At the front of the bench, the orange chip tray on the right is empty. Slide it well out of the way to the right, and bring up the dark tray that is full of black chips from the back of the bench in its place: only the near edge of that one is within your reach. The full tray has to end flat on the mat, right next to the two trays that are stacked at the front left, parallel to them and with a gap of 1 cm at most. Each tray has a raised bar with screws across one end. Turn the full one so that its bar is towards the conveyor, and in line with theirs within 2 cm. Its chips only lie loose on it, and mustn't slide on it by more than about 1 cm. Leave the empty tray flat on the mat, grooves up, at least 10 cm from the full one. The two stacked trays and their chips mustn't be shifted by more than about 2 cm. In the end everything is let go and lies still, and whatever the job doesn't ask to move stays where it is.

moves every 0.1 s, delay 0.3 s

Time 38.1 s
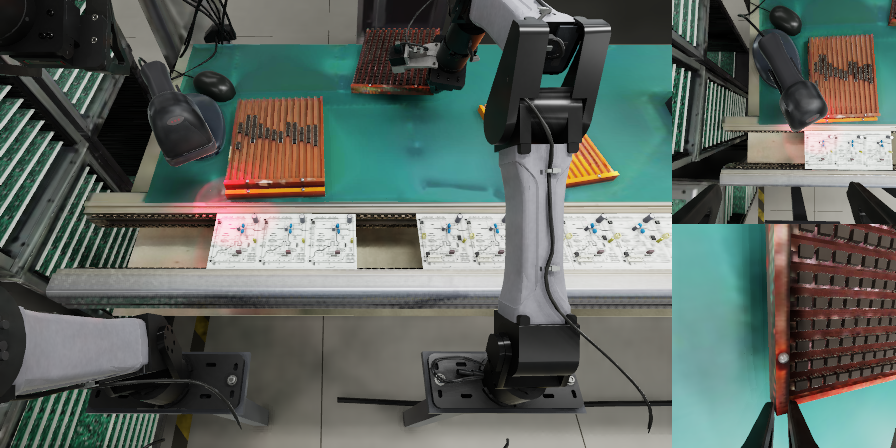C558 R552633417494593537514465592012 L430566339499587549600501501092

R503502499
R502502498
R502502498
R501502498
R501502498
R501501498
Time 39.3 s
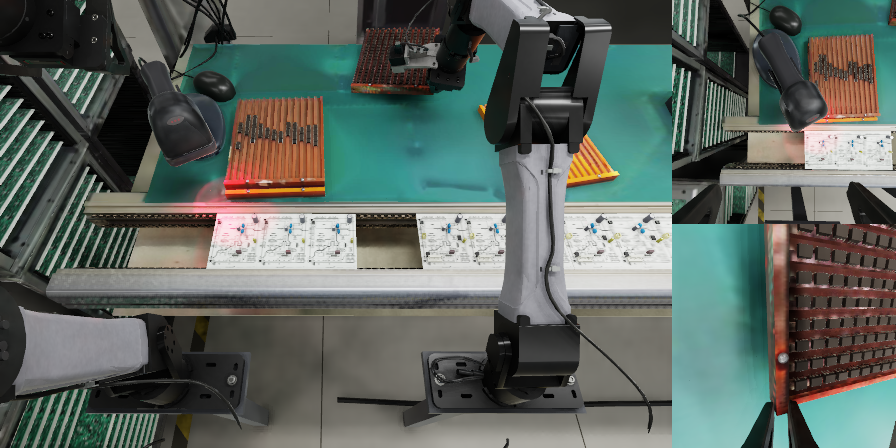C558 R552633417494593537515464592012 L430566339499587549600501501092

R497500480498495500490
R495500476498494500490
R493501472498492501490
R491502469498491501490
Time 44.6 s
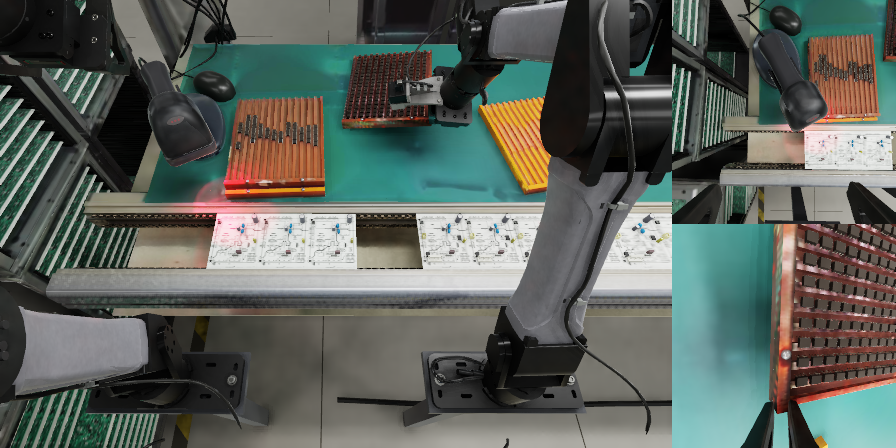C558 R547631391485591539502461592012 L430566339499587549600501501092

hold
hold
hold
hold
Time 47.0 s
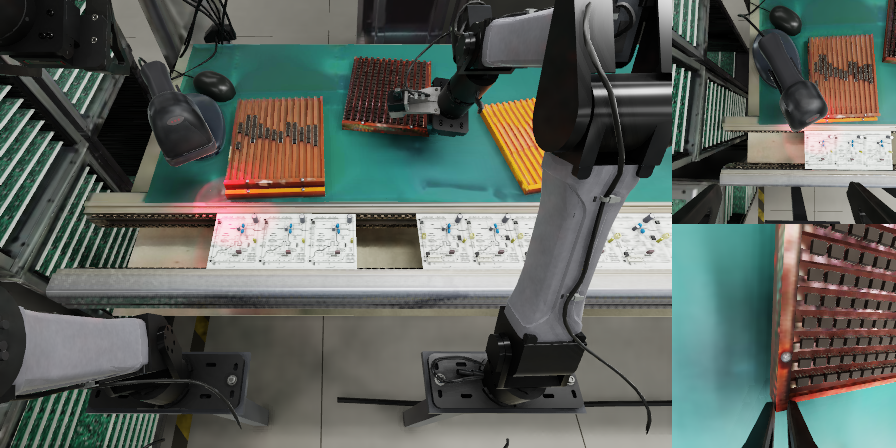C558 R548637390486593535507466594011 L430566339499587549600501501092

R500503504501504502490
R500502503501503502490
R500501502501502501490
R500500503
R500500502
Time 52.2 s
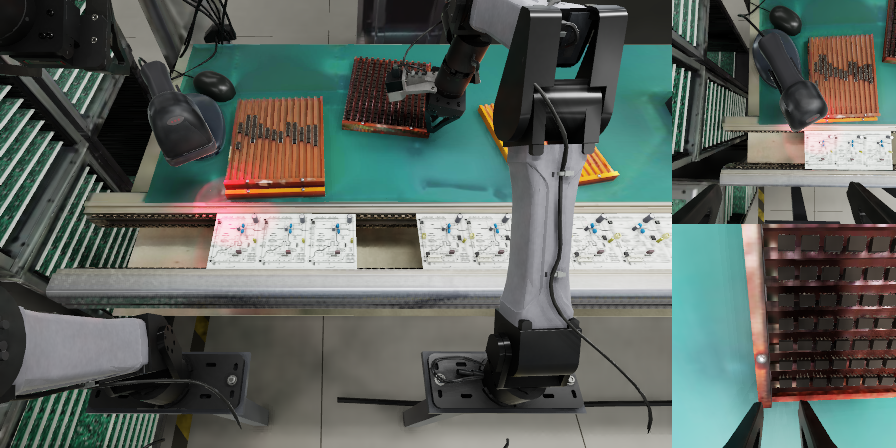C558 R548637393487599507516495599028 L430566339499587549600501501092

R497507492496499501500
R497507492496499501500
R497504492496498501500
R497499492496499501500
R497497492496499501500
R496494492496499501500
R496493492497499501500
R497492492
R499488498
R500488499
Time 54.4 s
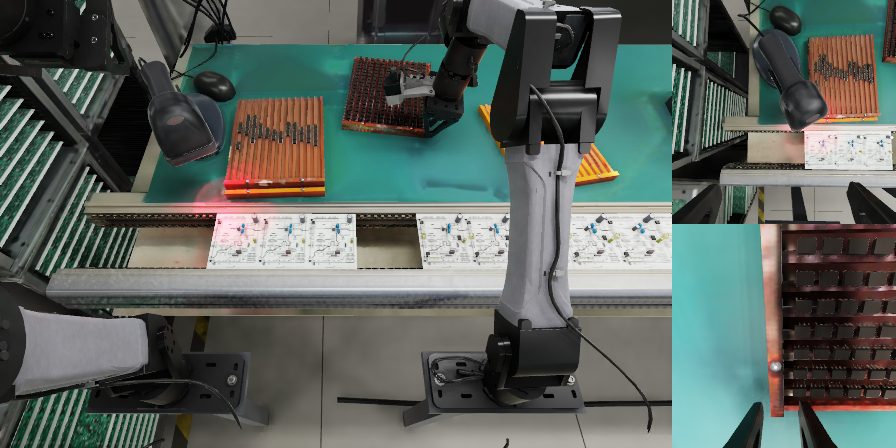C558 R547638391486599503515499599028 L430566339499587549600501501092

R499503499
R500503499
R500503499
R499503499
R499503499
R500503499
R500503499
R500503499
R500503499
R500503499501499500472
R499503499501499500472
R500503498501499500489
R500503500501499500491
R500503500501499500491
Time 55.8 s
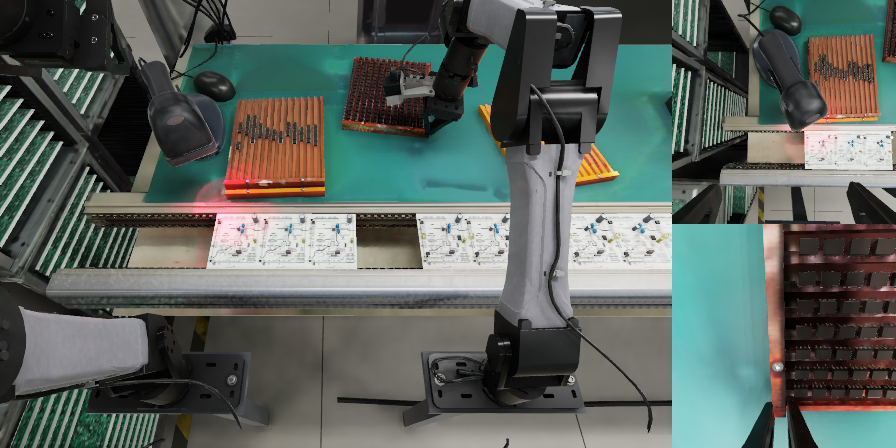C558 R547638391486599503515500599010 L430566339499587549600501501092

R500503500501499500491
R500502500
hold
hold
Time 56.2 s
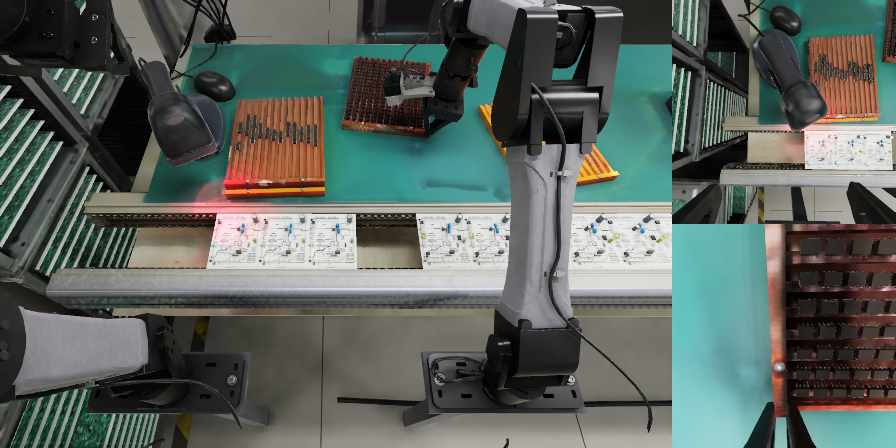C558 R547638391486599503515499599010 L430566339499587549600501501092

hold
R500499500
R500497500
R500492500503499500491
R500487500504499500491
R500486500504499500491
R500485500504499499491
R500484500504499499491
R500483500504499499491
R500482500504499499491
R500480500504499499491
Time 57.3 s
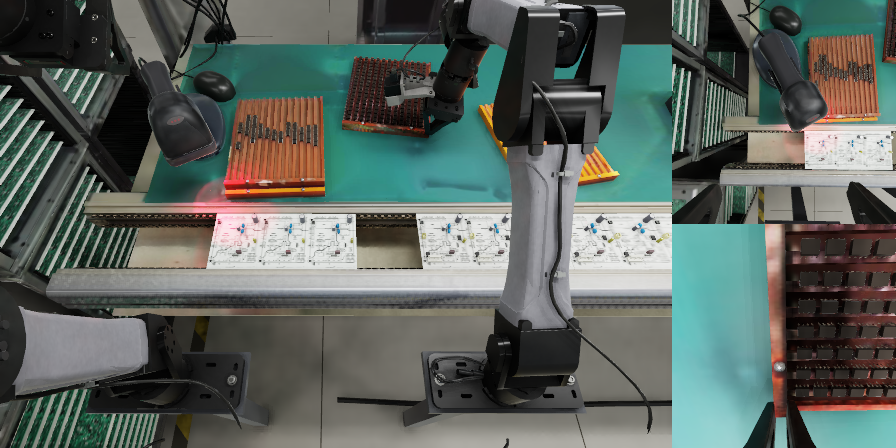C558 R547638391486599504516498599010 L430566339499587549600501501092

R500479500504499499491
R500478500504499499491
R500478500505499499491
R500477499505499499491
R500476500505499499491
R500476499504499499491
R500476499504499499491
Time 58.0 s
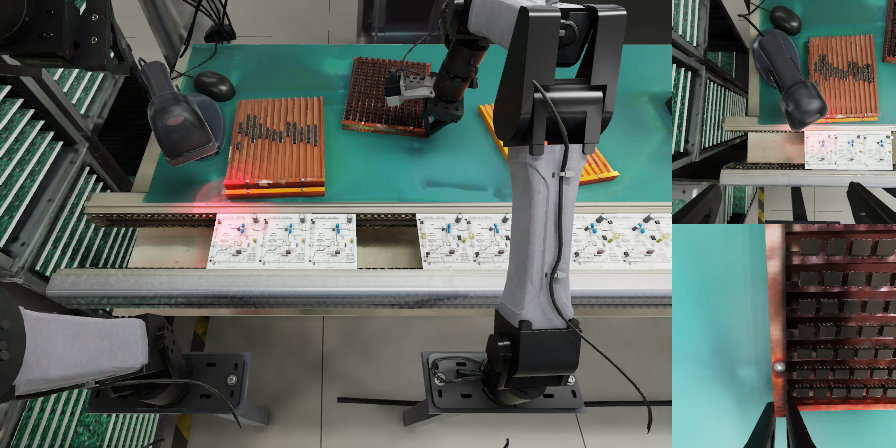C558 R547638391486599505516497599010 L430566339499587549600501501092

R500476499504499499491
R500475500504499499491
R500475499504499499491
R500476499504499499491
R500477499504499499491
R501477501504499499491
R502478503504499499491
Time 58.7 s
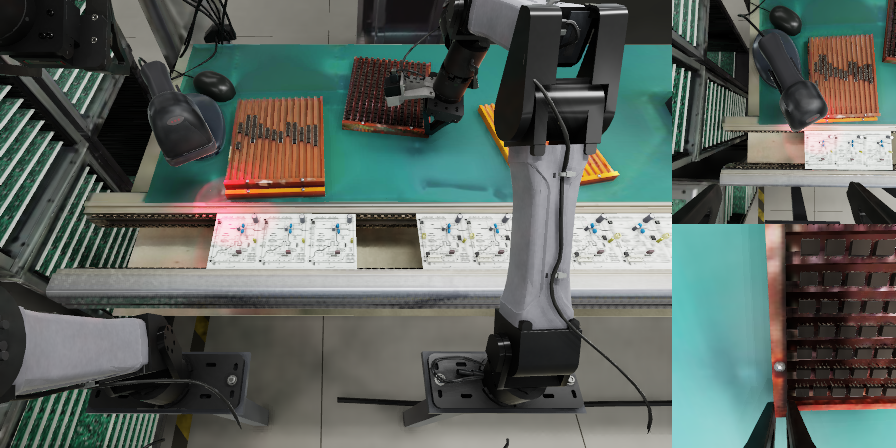C558 R546638390486599505516497599010 L430566339499587549600501501092

R503482504504499500491
R503486506504500500491
R503490508505500500491
R503493509504500500491
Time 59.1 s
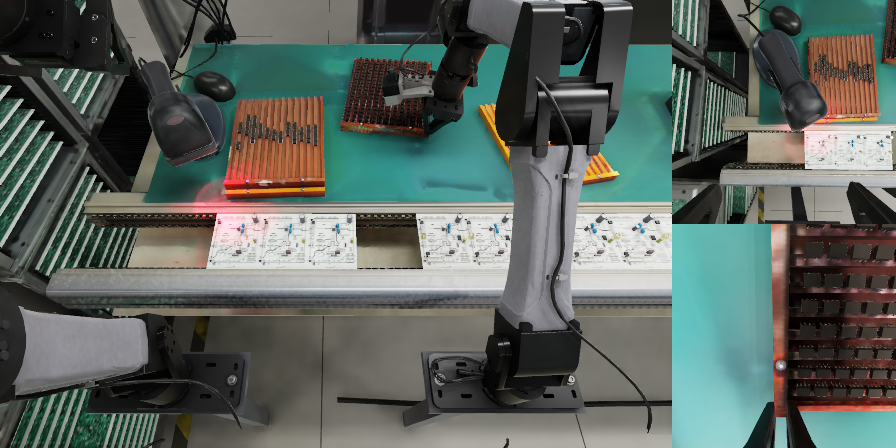C558 R546635388487599504515498599010 L430566339499587549600501501092

R503495510504500501491
R501496510504501501491
R500497510504500501491
R499497510504500501491
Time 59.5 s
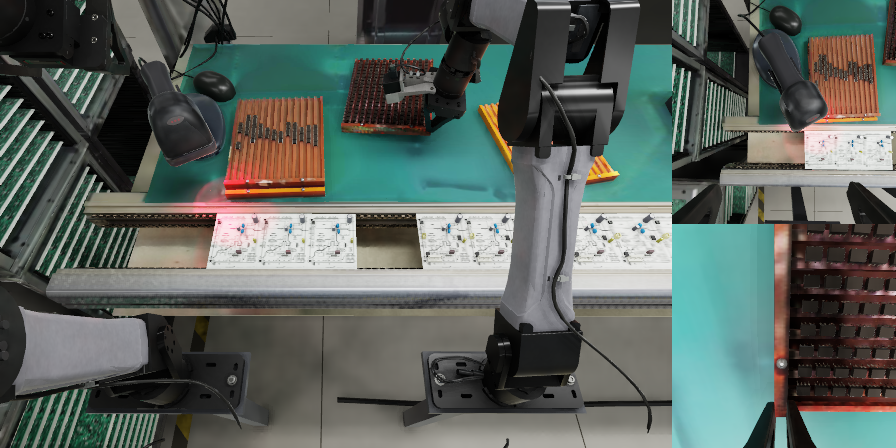C558 R546633388487599504513497599010 L430566339499587549600501501092

R499497510504500501491
R499498509504501501491
R499500508503501501491
R499500508503501501491
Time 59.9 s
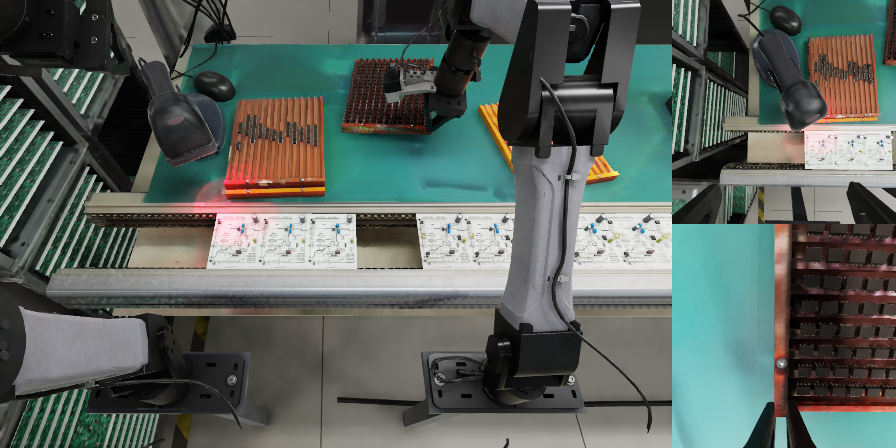C558 R546632388488599504513497599010 L430566339499587549600501501092

R499500507503501501491
R499501507503501501491
R499501506503501501491
R499501506
R499501505
R499501505
R500501505
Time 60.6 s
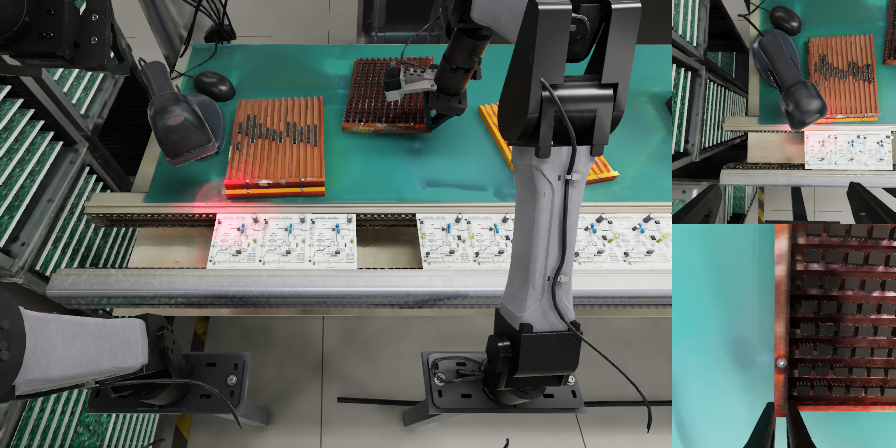C558 R546632388487599505513497599010 L430566339499587549600501501092

R500501504
R500501502
hold
hold
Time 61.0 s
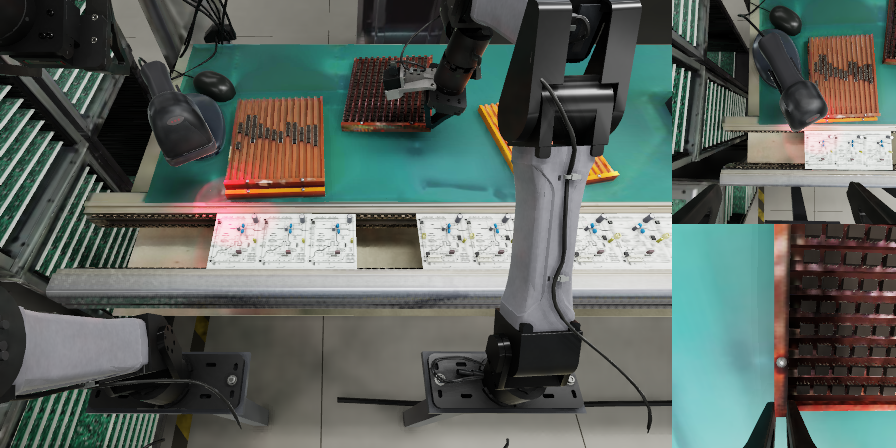C558 R546632389487599507513495599010 L430566339499587549600501501092

R501502499
R501502498
R501502498
R501502497
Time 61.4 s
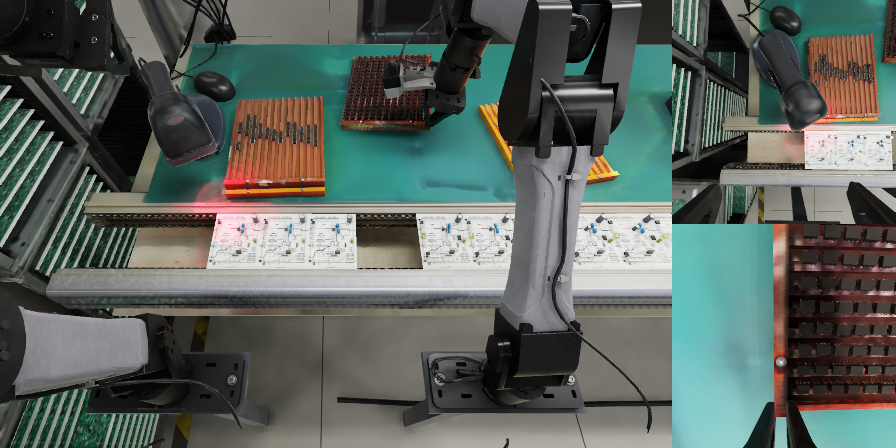C558 R545632390486599508513494599010 L430566339499587549600501501092

R501501497
R501501497
R501501497
R501501496
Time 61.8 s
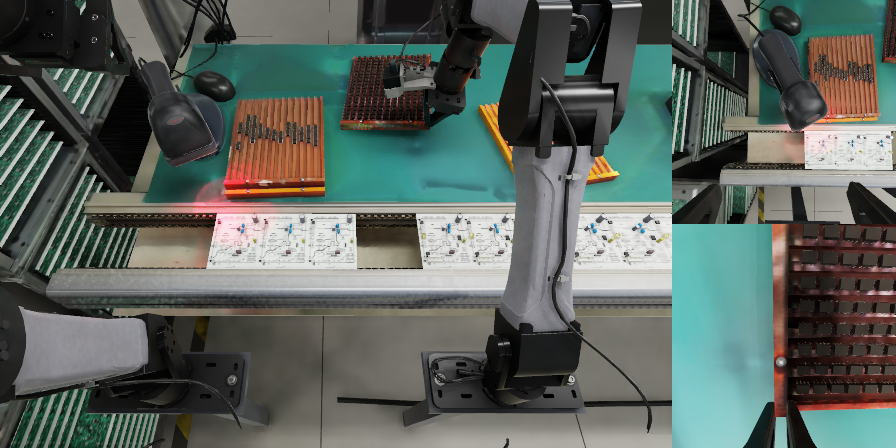C558 R545632390486599508513493599010 L430566339499587549600501501092

R501501495
R501501494499499500491
R501500491
R500500489499497500491
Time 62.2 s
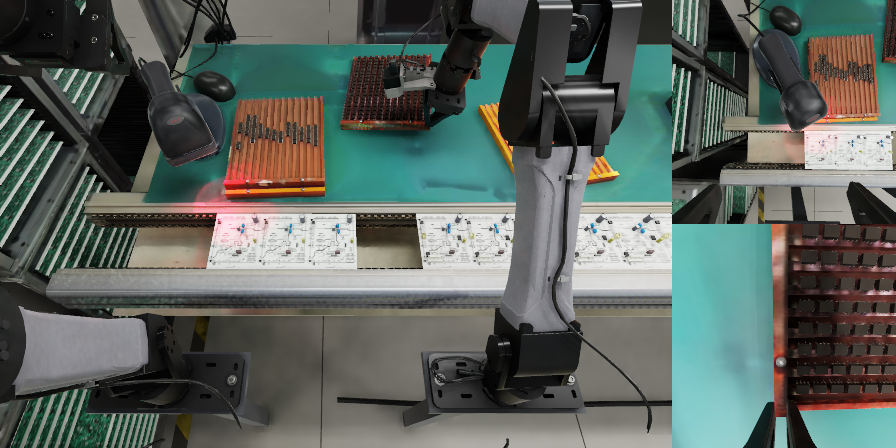C558 R545632390486599509514493599010 L430566339499587549600501501092

R500500486498496500491
R499499483498494501491
R498499480498493501491
R497499476498491501491
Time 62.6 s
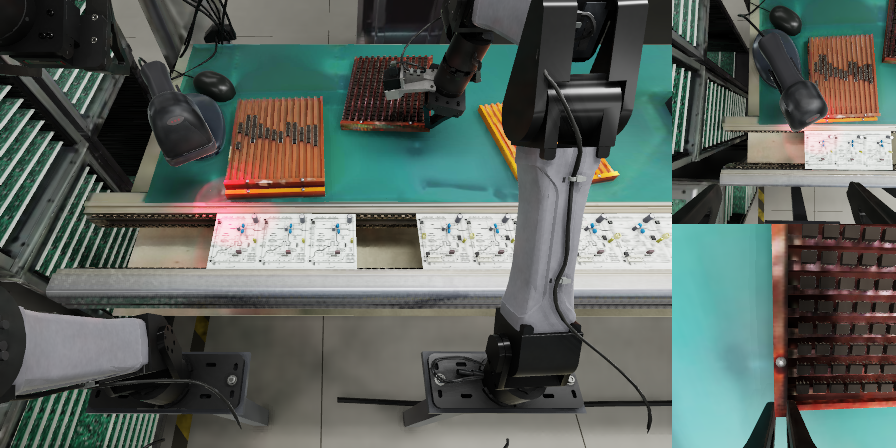C558 R545633389486598510515492599010 L430566339499587549600501501092

R496499473498490502491
R495499472498489502491
R494500472498488503491
R492500472497488503491
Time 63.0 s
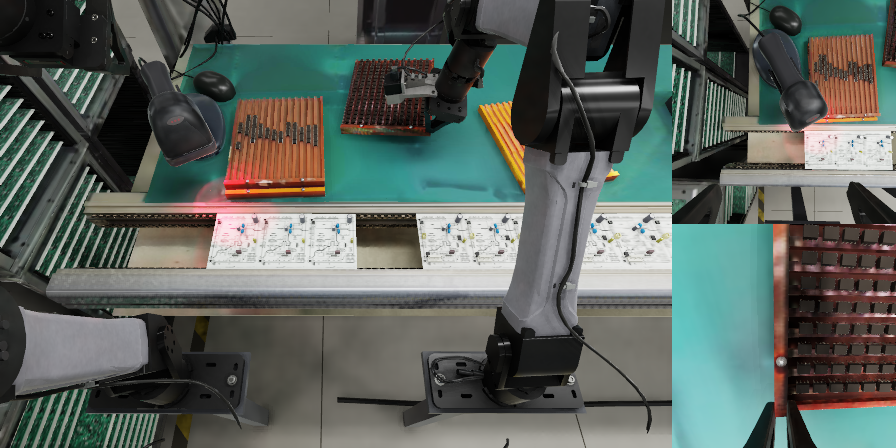C558 R545632385485598512514490598010 L430566339499587549600501501092

R491501471497487503491
R490501470497487504491
R489502469497487504490
R489501469497487504490
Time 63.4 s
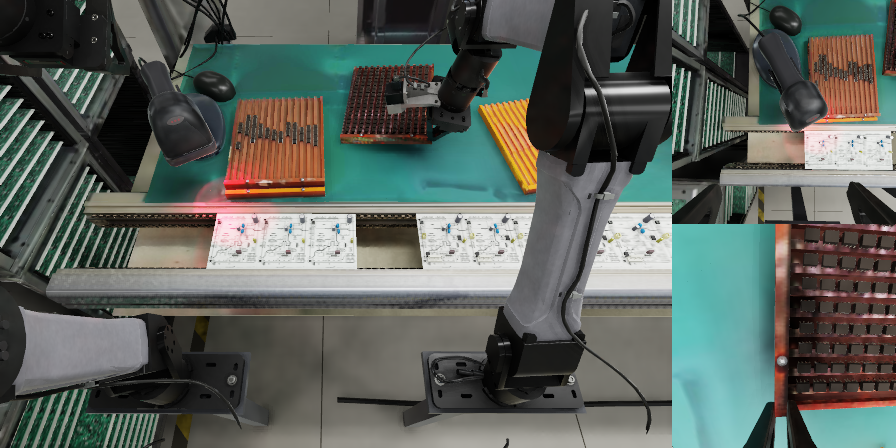C558 R545632379484598513511489599010 L430566339499587549600501501092

R487501470497487505490
R487501470497487505490
R486501470497486505490
R486501471497486506490
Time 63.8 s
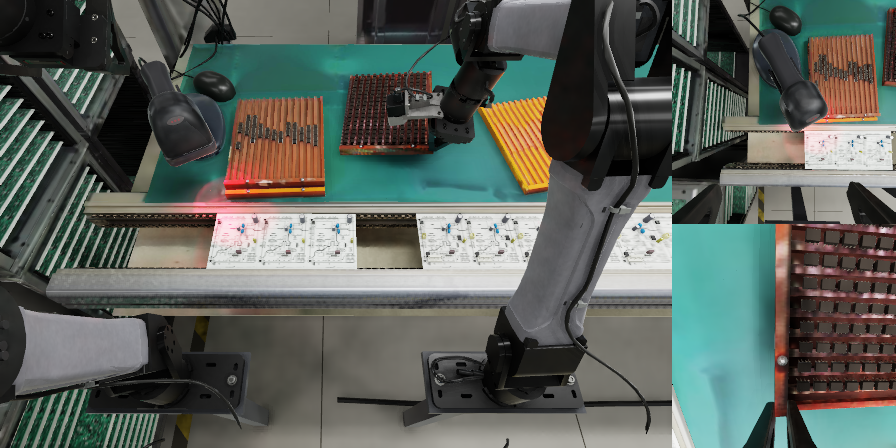C558 R545632372483598513507488599010 L430566339499587549600501501092

R486501477497487505490
R485502478497488505490
R485502480497488505490
R485502480497489505490
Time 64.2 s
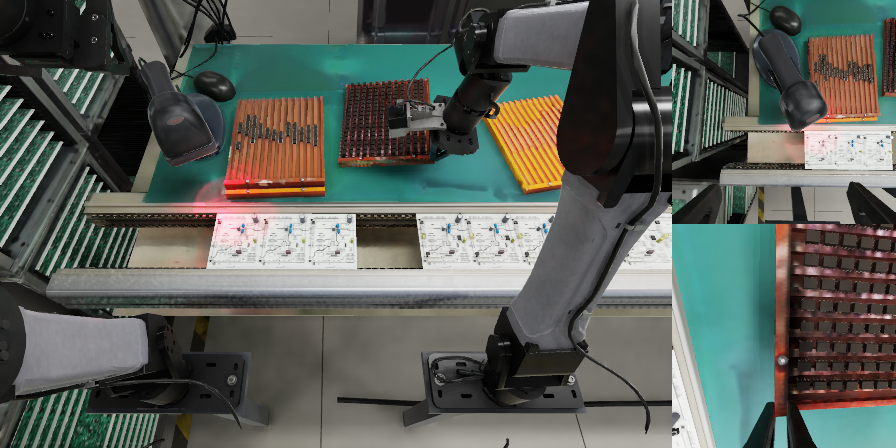C558 R544631366481597513503488599010 L430566339499587549600501501092

R485502480496488505490
R484502480496488505490
R484502481496489505490
R484503481496489505490
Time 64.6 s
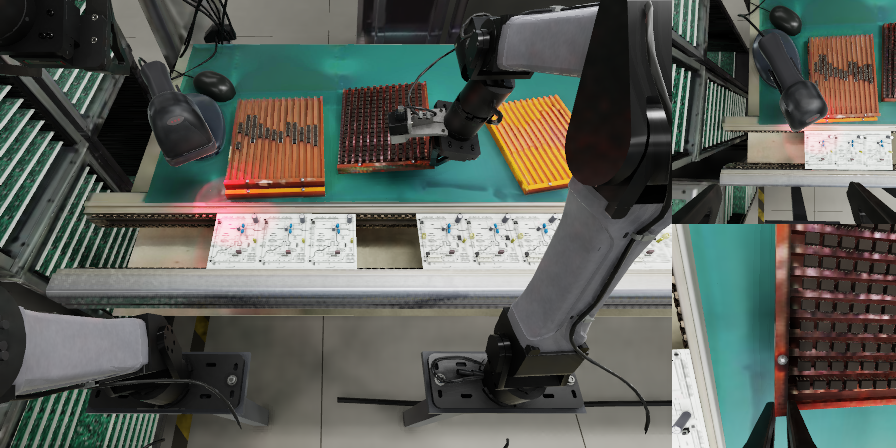C558 R544631364480597513502487599010 L430566339499587549600501501092

R484503481496488505490
R485503482496489505490
R485503483496489505490
R485503485495489504490
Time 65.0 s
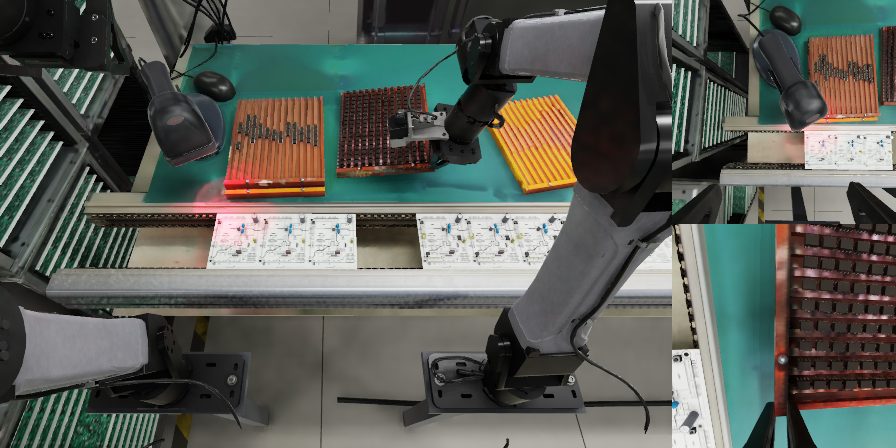C558 R543631362479597514501486599010 L430566339499587549600501501092

R486503486495489504490
R486503487495490504490
R486503487495490504490
R486503487495490504490
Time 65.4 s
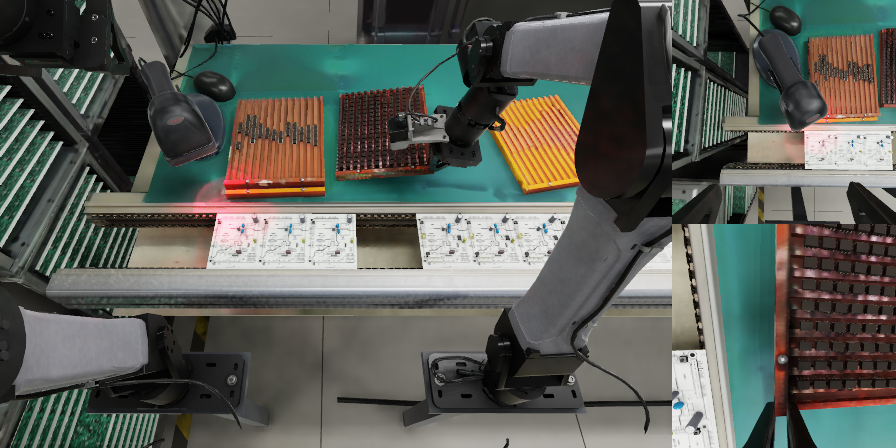C558 R543631361479597514500486599010 L430566339499587549600501501092

R488503487495492504490
R492503490496494503490
R497503492496498502490
R500504495497500501490
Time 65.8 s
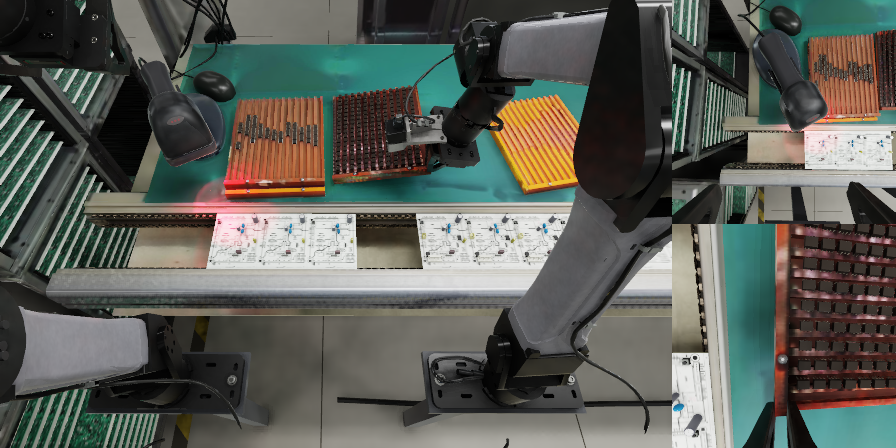C558 R540631360476596512493486599010 L430566339499587549600501501092

R502504497497501500490
R502504497497501500490
R502504497497501500490
R502504497
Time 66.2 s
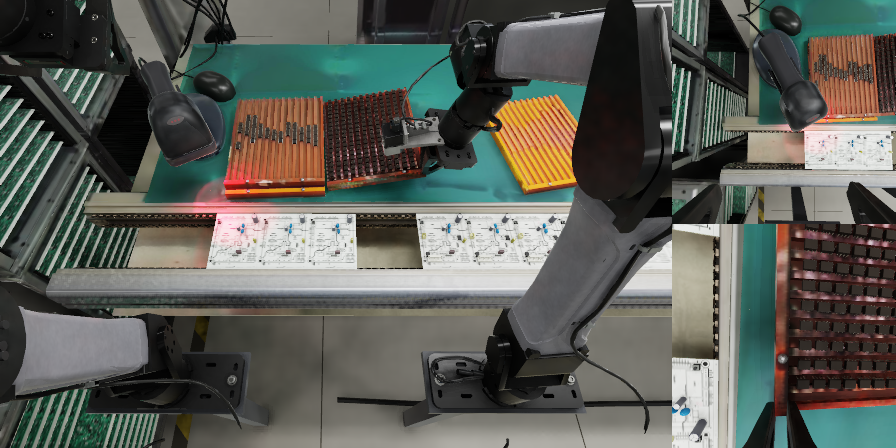C558 R539630359474596510490487599010 L430566339499587549600501501092

R502504497
R502503497
R502503497
R502503498
R502502498
R502502498
R502502498
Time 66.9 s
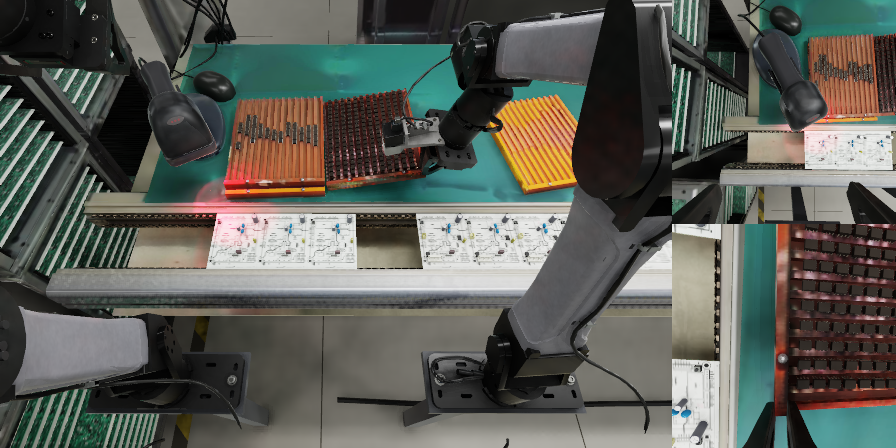C558 R539631359472596510491487599010 L430566339499587549600501501092

R502502498
R502502498
R502502498
R502501498
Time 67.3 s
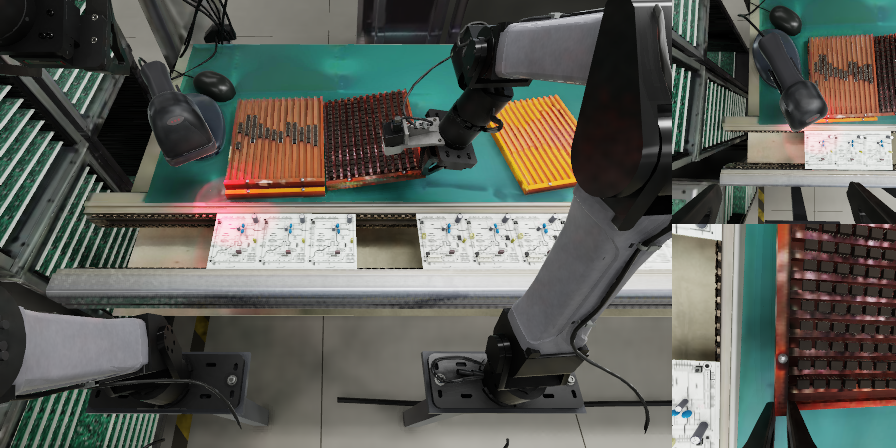C558 R539631359472596509491488599010 L430566339499587549600501501092

R502501499
R502501498
R502501499
R502501499
R502502499
R502502499
R502503499499501498490
R501505499498501498490
R501507499497501498490
R501509499496501499490
R500511499495500499490
R499511499495500499490
R499509499497500499491
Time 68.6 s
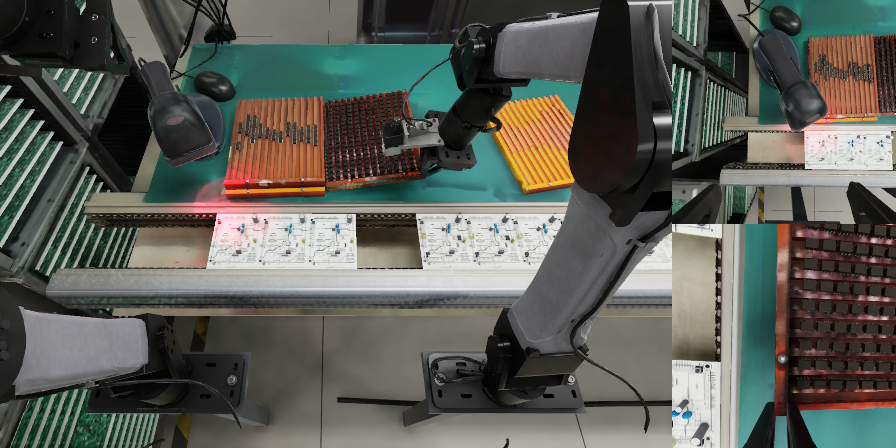C558 R539632359473596507492491599010 L430566339499587549600501501092

R498508499497500499491
R498508500
R498509500497499500491
R497509500
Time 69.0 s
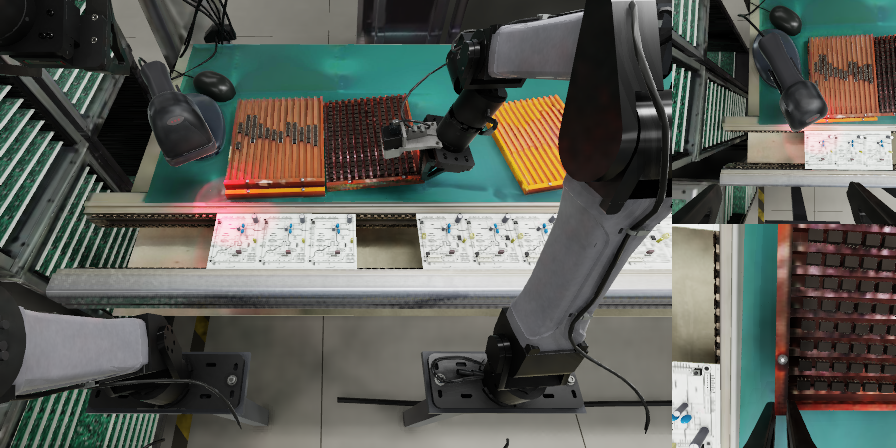C558 R539634358474596503492495600010 L430566339499587549600501501092

R497507500498499500491
R496505500
R496504500
R496503500
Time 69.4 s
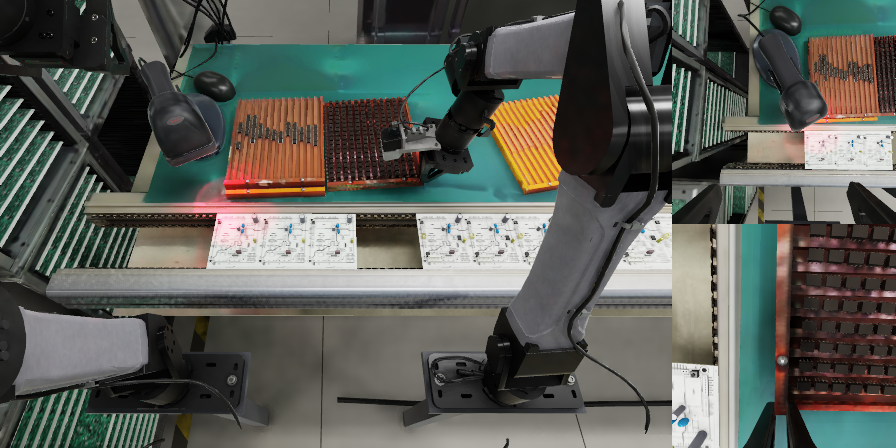C558 R540636359474597500492497600010 L430566339499587549600501501092

R496503500
R496502500
R496502500
R496502500
R496502500
R497502500
R497501500
R497500500
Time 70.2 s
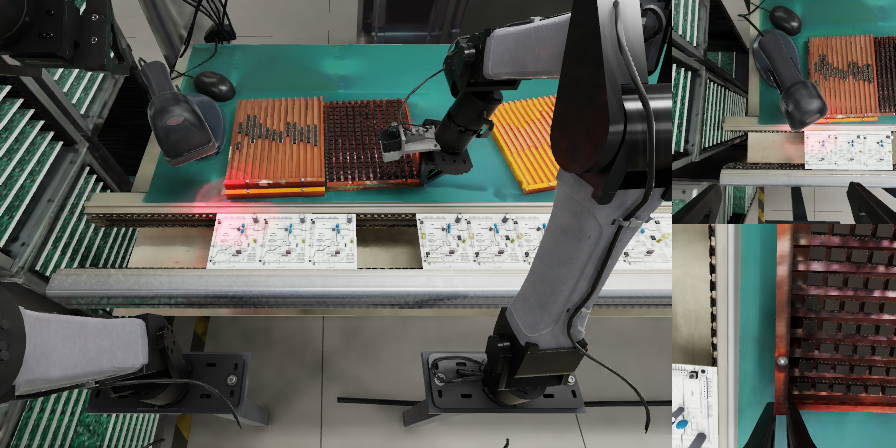C558 R540637358475597499492499600010 L430566339499587549600501501092

R498500500
R498500500
R498500500
R498500500
R498500500
R498500500
R498500500
R498500500
R499500500500500501514
R500499500500500501511
R500499501500500501509
R509499502500503499500
R514497503500505498500
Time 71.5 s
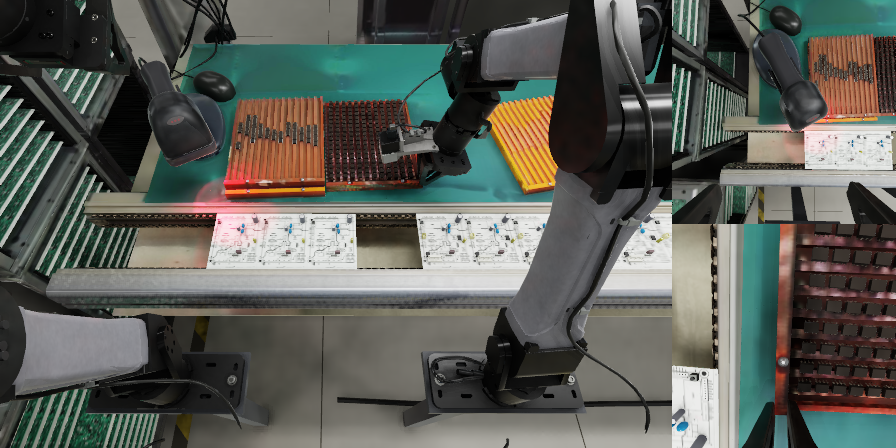C558 R537637358473596498488499599021 L430566339499587549600501501092

R515495503500505497500
R517488503500506497500
R519481503500507496500
R523470505500509498500
